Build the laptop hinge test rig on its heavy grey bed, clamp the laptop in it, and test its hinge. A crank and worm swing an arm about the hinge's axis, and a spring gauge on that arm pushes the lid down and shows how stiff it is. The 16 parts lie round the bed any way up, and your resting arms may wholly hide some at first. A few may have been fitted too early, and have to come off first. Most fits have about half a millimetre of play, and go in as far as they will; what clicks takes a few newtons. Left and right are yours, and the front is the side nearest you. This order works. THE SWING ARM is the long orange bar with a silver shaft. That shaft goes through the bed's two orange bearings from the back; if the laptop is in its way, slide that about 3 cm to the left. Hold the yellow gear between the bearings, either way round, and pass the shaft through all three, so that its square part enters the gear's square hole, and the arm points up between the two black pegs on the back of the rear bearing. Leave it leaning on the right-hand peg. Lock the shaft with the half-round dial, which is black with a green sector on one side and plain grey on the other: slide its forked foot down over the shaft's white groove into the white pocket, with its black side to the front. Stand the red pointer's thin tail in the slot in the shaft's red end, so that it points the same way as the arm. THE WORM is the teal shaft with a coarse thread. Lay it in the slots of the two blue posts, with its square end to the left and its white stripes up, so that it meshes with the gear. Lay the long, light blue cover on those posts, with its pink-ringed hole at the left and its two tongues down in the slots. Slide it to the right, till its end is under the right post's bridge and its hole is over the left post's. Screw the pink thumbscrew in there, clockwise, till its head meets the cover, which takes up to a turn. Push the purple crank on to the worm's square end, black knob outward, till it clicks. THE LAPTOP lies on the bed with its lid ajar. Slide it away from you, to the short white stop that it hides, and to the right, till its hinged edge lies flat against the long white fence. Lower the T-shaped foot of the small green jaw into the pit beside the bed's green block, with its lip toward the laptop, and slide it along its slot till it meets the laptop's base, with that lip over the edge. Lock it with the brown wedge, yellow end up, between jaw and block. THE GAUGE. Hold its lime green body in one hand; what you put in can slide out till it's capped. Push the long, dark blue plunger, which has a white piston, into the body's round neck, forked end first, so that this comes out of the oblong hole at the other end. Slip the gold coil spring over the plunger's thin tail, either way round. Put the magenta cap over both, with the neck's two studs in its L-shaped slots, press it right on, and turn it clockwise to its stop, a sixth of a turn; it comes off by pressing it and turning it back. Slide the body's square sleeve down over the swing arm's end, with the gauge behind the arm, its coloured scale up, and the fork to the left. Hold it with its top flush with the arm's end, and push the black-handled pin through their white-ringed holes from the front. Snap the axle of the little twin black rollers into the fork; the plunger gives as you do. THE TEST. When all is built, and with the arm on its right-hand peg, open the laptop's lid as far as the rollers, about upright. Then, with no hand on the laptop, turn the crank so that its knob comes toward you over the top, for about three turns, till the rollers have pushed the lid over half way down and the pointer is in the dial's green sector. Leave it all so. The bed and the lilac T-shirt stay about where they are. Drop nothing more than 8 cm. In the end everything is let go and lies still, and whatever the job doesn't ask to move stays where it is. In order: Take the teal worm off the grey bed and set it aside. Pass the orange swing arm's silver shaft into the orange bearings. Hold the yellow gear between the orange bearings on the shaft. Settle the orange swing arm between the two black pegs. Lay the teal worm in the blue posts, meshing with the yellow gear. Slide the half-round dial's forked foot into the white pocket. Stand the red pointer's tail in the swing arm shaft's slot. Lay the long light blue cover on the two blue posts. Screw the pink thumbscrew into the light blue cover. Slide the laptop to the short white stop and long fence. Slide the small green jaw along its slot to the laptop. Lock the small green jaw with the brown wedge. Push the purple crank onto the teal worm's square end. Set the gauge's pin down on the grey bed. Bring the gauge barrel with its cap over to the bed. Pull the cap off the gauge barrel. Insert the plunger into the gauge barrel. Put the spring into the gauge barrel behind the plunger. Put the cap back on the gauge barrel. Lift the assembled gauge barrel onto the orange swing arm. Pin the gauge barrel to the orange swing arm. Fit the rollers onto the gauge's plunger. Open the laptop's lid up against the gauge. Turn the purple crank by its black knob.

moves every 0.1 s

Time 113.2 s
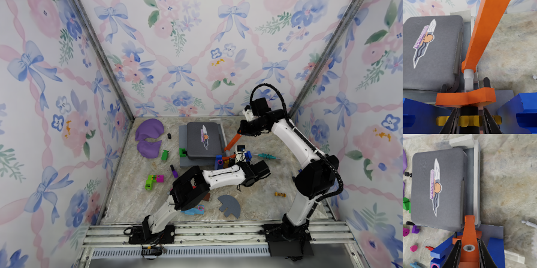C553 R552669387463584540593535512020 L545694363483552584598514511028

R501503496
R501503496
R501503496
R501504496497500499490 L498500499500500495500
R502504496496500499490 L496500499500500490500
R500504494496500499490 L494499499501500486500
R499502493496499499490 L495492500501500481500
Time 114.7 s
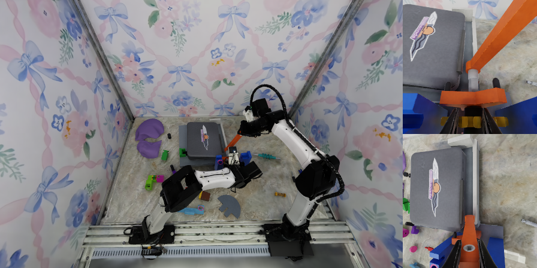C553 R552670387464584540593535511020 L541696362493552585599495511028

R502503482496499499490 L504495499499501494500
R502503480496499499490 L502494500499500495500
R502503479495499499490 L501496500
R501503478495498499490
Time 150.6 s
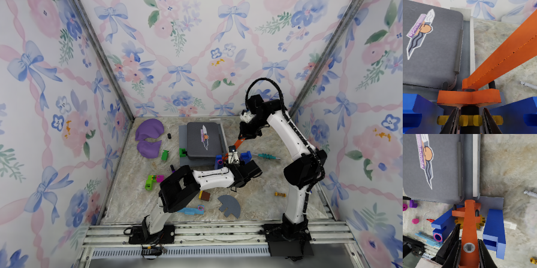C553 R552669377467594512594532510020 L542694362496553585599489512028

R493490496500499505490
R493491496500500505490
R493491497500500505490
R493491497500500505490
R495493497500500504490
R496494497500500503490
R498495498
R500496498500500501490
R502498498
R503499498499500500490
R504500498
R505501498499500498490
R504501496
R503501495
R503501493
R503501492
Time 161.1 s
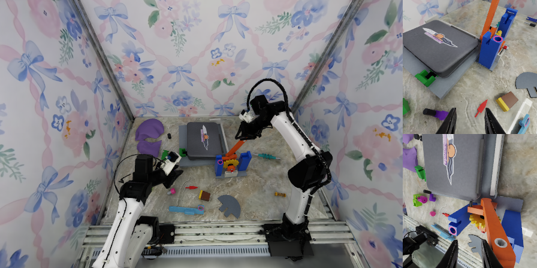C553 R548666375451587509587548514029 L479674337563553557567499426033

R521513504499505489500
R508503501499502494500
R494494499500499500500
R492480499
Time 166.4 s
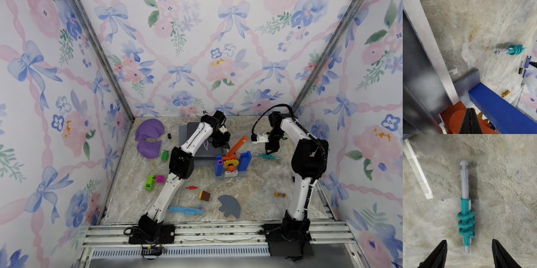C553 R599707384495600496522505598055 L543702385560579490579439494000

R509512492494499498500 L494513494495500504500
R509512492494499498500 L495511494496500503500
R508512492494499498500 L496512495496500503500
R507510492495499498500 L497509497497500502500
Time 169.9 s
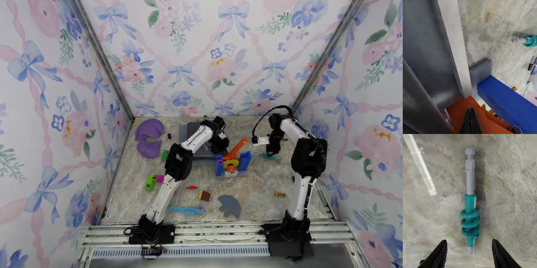C553 R601710382497600491521509597055 L541707377557581485582442498000

L506491486496502499500
L506493486496502498500
L506494486496502498500
L503492494497502498500
L502492501498501498500
L501491505499501498500
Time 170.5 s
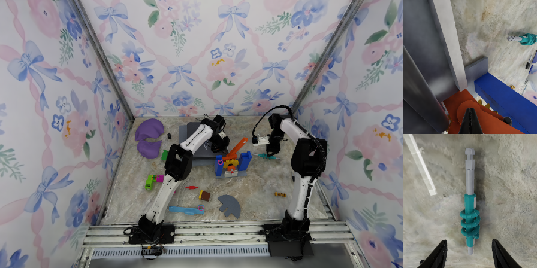C553 R601710382497600491521509597055 L541703377557581485582442498000

L500499507
L498509511500500499500
L497517515
L496519518501499500500
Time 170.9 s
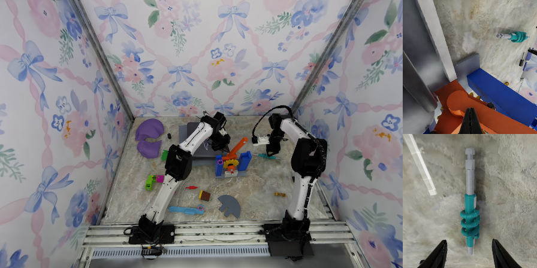C553 R601710382497600491521509597055 L541699377558580484581441498000

L496519520
L494517523503499499500
L494516525504499499500
L495517524504499499500
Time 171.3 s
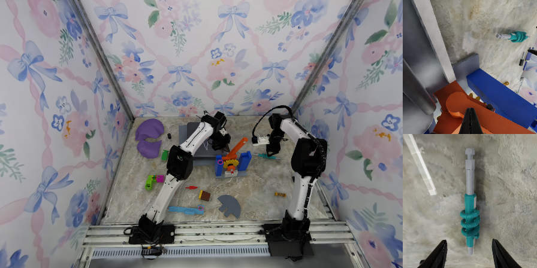C553 R601710382497600491521509597055 L542699378558580484581441497000

L495518522504498499500
L494519521503498500500
L494519520503498500500
L495516521504498499500
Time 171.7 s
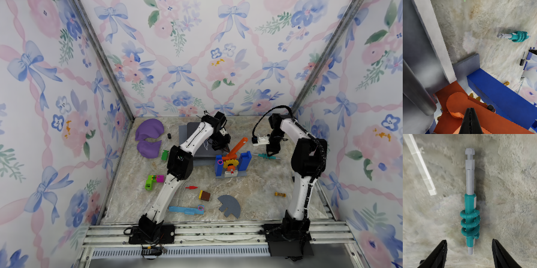C553 R601710382497600491521509597055 L542699377557580483581441497000

L495517522504498499500
L495516520504498499500
L497513514503499500500
L501506508
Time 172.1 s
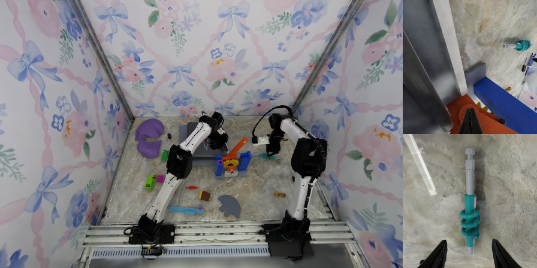C553 R601710382497600491521509597055 L540703382558580486581441498000

L502501503
L501498502
L500497500
L500497500
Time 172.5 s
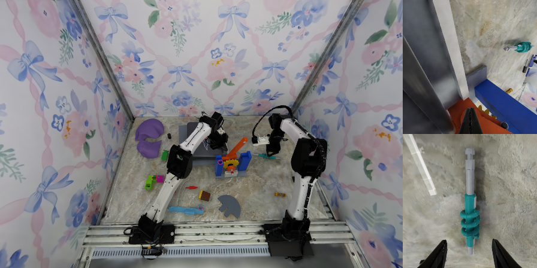C553 R601710382497600491521509597055 L540704383558580487581441497000

L500497500
L500497500
L500497499
L500497499
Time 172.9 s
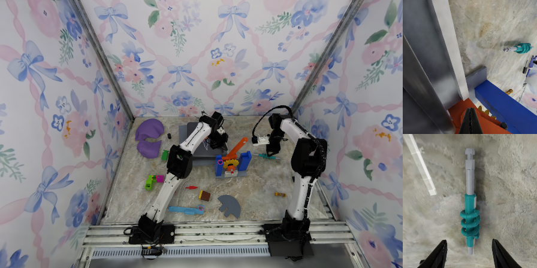C553 R601710382497600491521509597055 L540704383558580487581441497000

L500498498
L500498498
L500499498
L500499498
L500499498
L500499498
L500499499
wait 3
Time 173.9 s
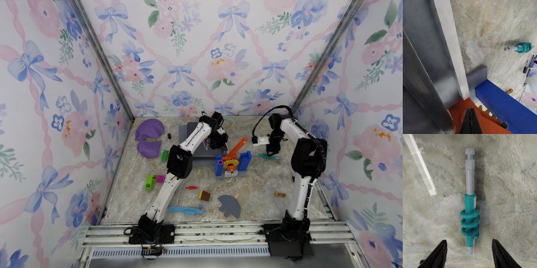C553 R601710382497600491521509597055 L539704383558581487581442497000

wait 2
R500505500
R500510499
R500517499
R501522497500500500500
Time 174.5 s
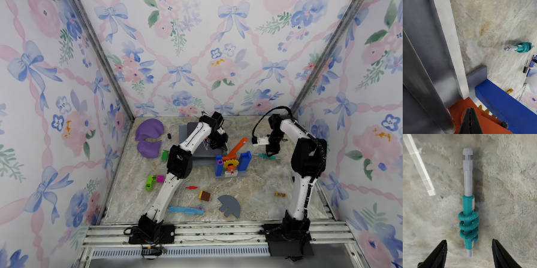C553 R601712383497600492521509597055 L539704383558581487581442497000

R501523497
R501518499
R501515500
R500514500
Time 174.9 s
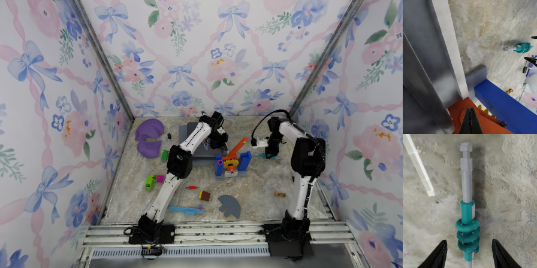C553 R601716382497600492521508597055 L540703383558581487581441497000

R500514498
R500514497500500500500
R500512497
R500511497
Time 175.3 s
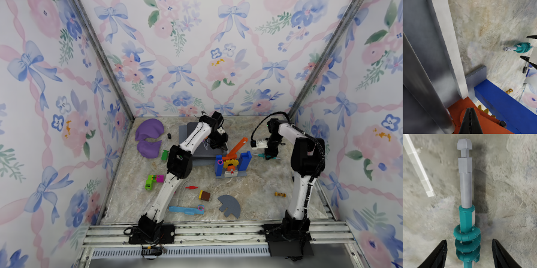C553 R601719382497600493521508597055 L540703383558581487581441497000

R500510498
R501509497
R500508496
R500507496
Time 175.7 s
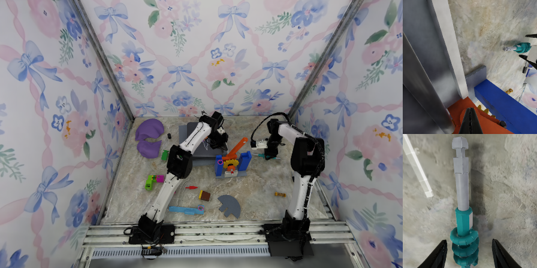C553 R602720383497600493521507597055 L540703383558581487581441497000

R500506496
R500505495
R500505495
R500504496
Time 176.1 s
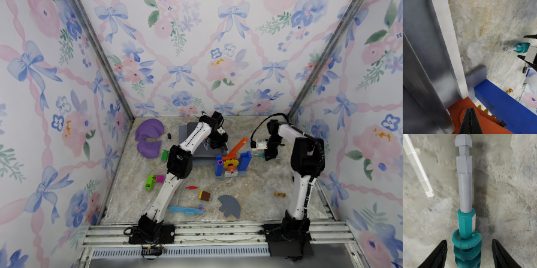C553 R602721382497600492521508597055 L540703383558581487581441497000

R500502498
hold
hold
hold
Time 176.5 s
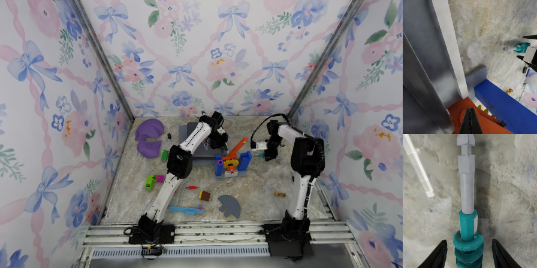C553 R602722382497600492521508597055 L540703383558581487581441497000

R500500500501500499463
R500500500501500499463
R500499500500500500480
R500499501500500500488
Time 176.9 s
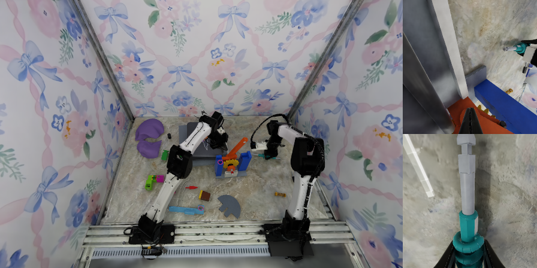C553 R602722382497600492521508597031 L540703383558581487581441497000

R500498501501500500488
R499498501501500500488
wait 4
R499488499500500500490 L493493498500500502500
R499476497 L487485496499499504500
R495455496502499499490 L482473484503496514500
R490433496506498498490 L479465474508493524500
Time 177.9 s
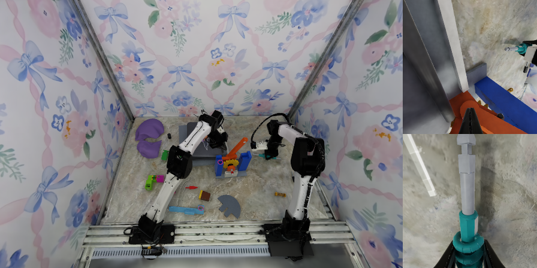C553 R602719381497600491521509597031 L538701382553584488584446498000

R486413497512498497490 L478455462513492531500
R482403496516497497490 L480442457518492533500
R479403492516497498490 L477439456524490533500
R480408489515498498490 L470443458528488533500
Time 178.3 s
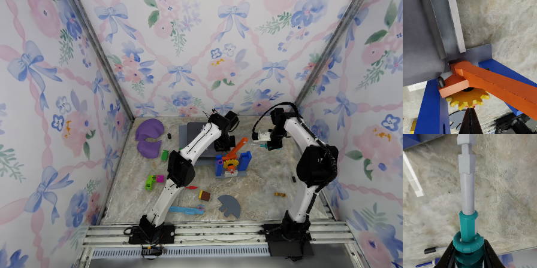C553 R597692381499600509517492598031 L538685366527596504596473494000

R481412488515499498490 L466451456536487532500
R480413488516499498490 L466455456543487529500
R475413488518498499490 L470467456550489521500
R471413488520498500490 L479474462556491512500
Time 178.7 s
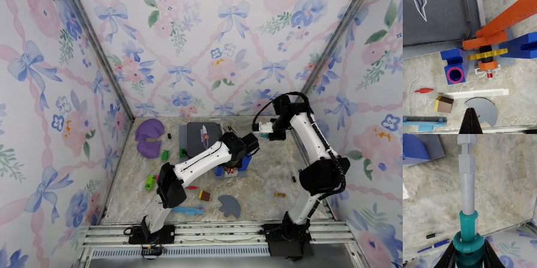C553 R590667380500597525513475596031 L532676342498593537600506492000

R460421483522497501490 L482489466559494501500
R452428481524496502490 L488497469561496493500
R440450478525494504490 L489504471557499486500
R432465481526494506490 L493504472554502480500
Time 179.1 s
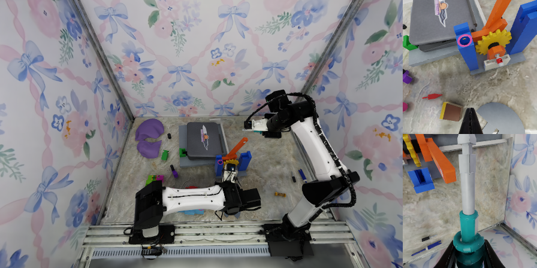C553 R573650371495590543504457590031 L527683323499565576598515488000

R432494484521494506490 L494500478546503478500
R434512490517495506490 L495495482539503477500
R445531498511498503490 L498488490530501479500
R453539502507500502490 L497485495524500483500
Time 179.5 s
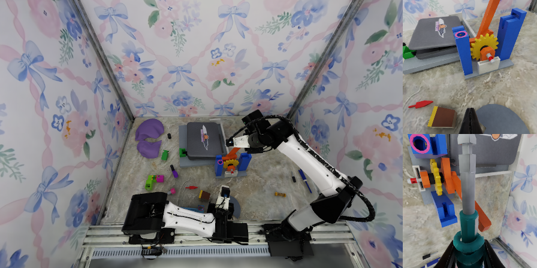C553 R554662361491588546492453588031 L525690314513539591598507483000

R461538505506501501490 L497482501517498487500
R464539507504501500490 L495483504513497491500
R470537508504501500490 L494484506510497494500
R476533508504501501490 L493487506509497497500
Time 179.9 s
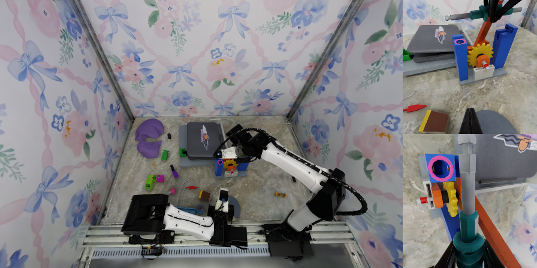C553 R546678359495590543487457589031 L526688314516532594599500483000

R484520509506502502490 L492489505508498498500
R487510511507502504490 L491489505507498499500
R489503511507502504490 L492490504506498500500
R490502510506502504490 L496491503505499500500
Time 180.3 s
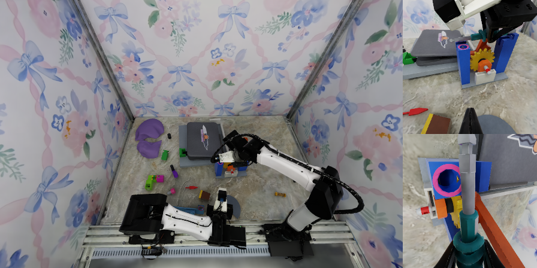C553 R544685359496590543487457589031 L525686314515527595599499485000

R491500509505502503490 L497495502503499501500
R492499508505502503490 L498499501
R492498507504501503490
R492498506504501503490
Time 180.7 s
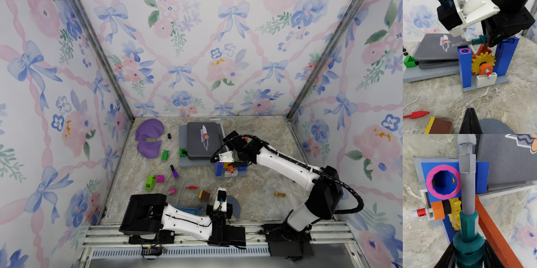C553 R544685360496589545488455588031 L524685315514525596599500485000

R492498505503501503490
R492498505503501503490
R492498505503501503490
R492498504502501503490
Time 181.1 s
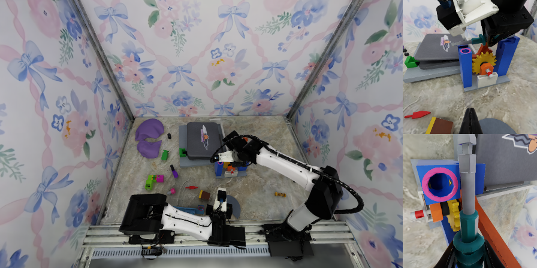C553 R543685360495589546489453588031 L524685315514525596599500485000

R494499503
R496499502
R498497501
R499497500
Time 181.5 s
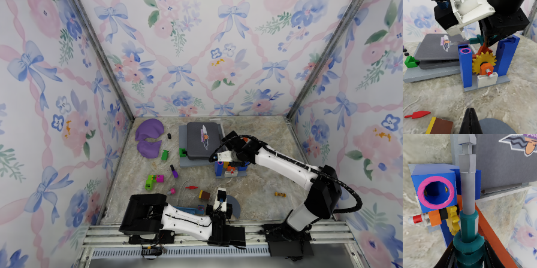C553 R542686361494588547490453588031 L524685315514525596599500485000

R500497500
R500497500
R500498500
R500497500
R500498500
R500497500
R500498500
R500498500
R500498500
R500498500
R500498500
R500498500
R500498500
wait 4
R501502501501500500490
R501505503503501500490
R501506503503501500490
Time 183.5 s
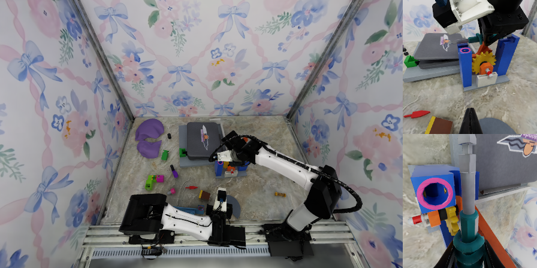C553 R542685361494588547490452587031 L524685315514525596599500485000

R501508503
R502508502
R502506502
R502505502
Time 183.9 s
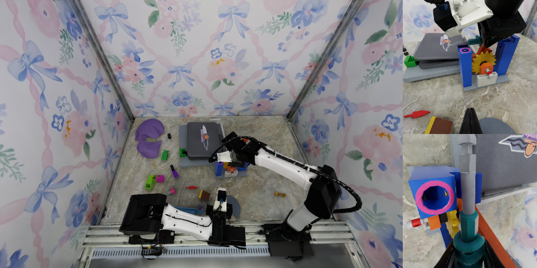C553 R542687361493588548491452587031 L524685315514525596599500485000

R502503502
R502503502
R503504501
R503504501
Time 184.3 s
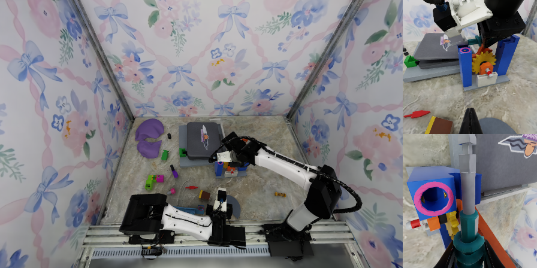C553 R542687361493588548491452587031 L524685315514525596599500485000

R503503501
R502500502
R500498502
hold
